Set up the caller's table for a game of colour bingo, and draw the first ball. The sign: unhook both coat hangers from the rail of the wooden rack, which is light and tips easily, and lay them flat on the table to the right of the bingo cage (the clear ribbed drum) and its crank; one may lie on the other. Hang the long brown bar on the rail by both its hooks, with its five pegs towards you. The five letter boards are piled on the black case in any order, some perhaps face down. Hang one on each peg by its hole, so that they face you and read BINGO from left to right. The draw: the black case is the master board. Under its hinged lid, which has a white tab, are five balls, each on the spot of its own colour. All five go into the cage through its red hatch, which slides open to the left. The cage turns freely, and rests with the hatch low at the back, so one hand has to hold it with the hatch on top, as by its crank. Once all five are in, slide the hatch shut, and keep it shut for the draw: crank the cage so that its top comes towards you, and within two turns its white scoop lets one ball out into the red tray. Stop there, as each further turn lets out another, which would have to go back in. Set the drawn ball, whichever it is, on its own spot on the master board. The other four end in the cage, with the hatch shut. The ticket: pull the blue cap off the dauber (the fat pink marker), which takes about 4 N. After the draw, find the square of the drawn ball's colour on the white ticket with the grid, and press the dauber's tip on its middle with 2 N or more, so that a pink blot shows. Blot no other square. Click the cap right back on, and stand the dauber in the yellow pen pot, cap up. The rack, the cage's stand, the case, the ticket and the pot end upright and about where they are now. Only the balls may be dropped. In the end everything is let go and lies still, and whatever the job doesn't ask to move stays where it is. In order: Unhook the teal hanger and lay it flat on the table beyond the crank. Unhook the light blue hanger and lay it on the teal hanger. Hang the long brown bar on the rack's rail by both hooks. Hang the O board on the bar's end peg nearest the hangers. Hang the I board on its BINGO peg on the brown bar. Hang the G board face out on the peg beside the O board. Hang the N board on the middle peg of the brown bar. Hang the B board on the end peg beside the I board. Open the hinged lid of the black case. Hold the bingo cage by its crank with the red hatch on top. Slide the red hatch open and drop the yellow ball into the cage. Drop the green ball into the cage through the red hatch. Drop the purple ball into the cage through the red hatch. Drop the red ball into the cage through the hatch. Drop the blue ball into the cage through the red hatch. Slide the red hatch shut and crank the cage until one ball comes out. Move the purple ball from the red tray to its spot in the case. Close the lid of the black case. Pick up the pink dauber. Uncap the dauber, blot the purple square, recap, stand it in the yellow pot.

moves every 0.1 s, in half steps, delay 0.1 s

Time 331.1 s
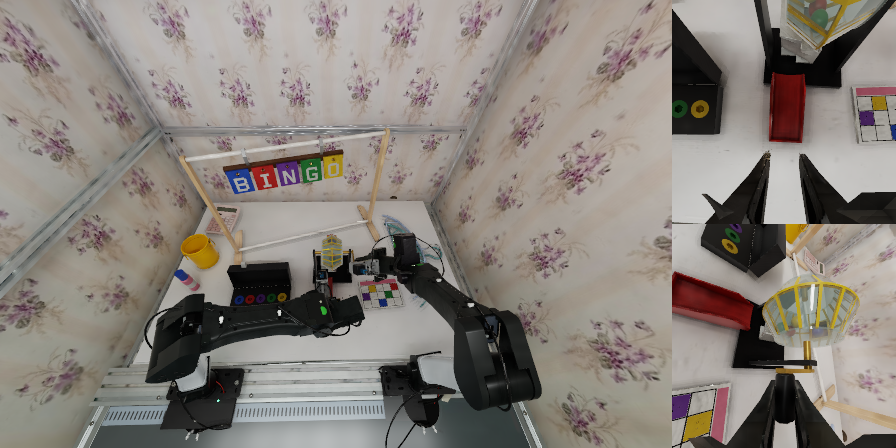C550 R518668350429554545495433574017 L487677314493584553600503508031

R496524516517498503500
R496530516514498503500
R496532521514498503500
R495534526513498504500
